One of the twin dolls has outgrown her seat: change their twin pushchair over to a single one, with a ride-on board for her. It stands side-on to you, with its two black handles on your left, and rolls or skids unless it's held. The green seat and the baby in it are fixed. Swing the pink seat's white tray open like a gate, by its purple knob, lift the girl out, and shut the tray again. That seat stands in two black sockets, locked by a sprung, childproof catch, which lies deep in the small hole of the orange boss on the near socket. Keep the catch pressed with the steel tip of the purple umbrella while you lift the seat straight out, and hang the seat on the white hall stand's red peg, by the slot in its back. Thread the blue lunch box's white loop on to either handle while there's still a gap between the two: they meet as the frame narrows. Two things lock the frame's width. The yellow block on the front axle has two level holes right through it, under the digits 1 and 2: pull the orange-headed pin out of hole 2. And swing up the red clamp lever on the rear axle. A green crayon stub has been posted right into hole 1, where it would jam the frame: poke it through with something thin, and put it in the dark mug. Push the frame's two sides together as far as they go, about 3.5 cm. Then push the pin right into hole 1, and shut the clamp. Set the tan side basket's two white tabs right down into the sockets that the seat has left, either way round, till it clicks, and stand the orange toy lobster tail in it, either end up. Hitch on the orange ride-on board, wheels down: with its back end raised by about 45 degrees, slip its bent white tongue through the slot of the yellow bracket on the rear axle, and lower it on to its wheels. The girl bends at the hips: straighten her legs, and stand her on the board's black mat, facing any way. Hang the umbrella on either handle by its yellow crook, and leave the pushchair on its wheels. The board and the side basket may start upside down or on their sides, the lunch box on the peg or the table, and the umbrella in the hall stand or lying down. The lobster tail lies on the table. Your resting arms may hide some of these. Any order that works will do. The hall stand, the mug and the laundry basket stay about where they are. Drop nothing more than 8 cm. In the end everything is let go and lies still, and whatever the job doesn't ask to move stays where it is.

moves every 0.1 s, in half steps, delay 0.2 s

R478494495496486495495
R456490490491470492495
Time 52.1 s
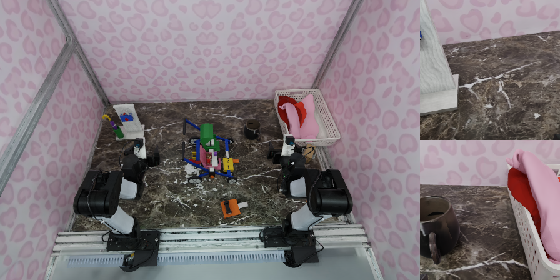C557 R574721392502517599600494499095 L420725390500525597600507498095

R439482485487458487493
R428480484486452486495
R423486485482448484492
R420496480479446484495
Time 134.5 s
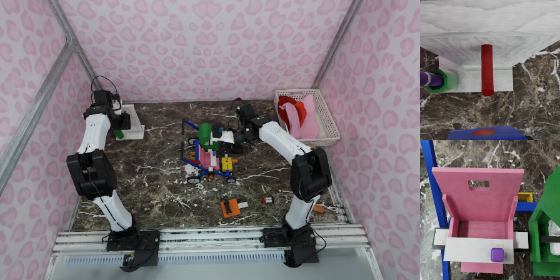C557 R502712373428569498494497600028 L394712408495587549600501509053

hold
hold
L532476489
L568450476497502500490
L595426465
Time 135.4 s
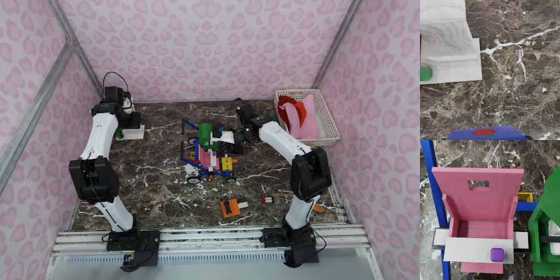C557 R502712373428569498494497600028 L410703403499588548600500503053

L570474475494488502490
L572472475497490503490
L572466478500490503490
L570460475504490502490
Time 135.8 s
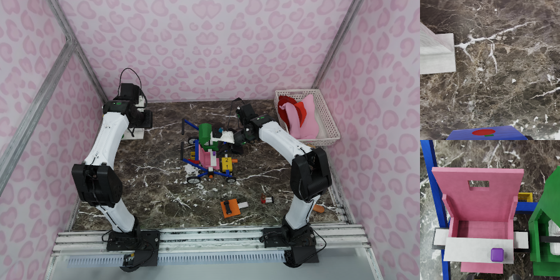C557 R502712373428569498494497600028 L425698399499589546600500502053

L567454474505490503490
L564454471505490503490
L565454469505488503490
L564458464505488503490
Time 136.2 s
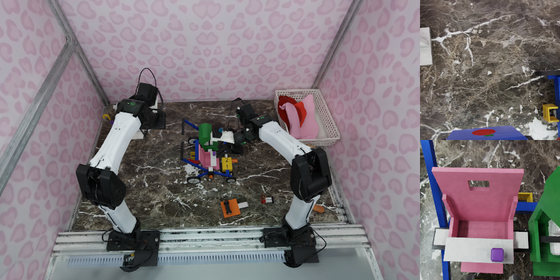C557 R502712373428569498494497600028 L438695395500589545600500501053

L561464461505488503490
L554474462505490503490
L545480466508488504490
L536482471508488504490
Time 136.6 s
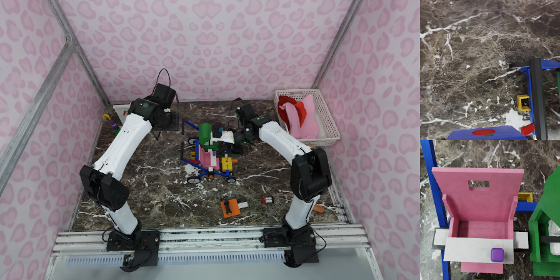C557 R502712373428569498494497600028 L452690390500589546600500500053

L522484480510488502490
L516492485508490504490
L510500490508490504490
L511504491507492505490
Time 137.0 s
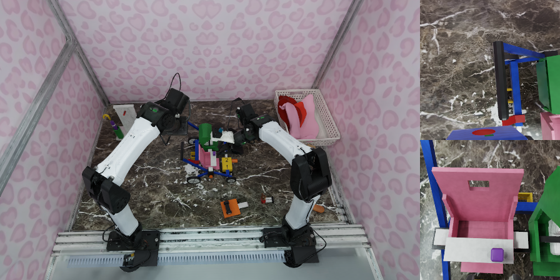C557 R502712373428569498494497600028 L460688385500588548600500501053

L512502496507492502490
L512498498508494501490
L507496502510494502490
L507496499510494502490
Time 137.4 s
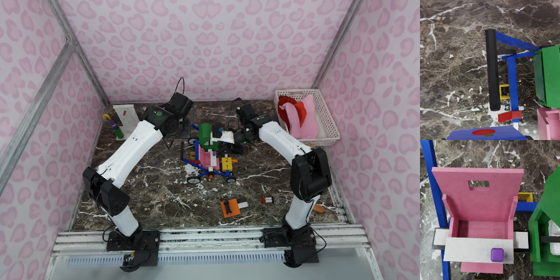C557 R502712373428569498494497600028 L462690382499588548600500502053

L510496500510494502490
L508494501510494502490
L504494505508494501490
L499492506508494501490
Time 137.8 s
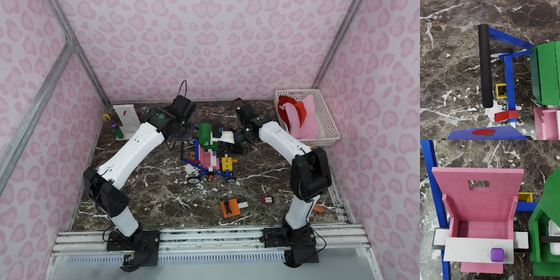C557 R502712373428569498494497600028 L464691381499587549600500502053

L497492505507494502490
L497490505507494502490
L497490505507494502490
L497490505507494502490
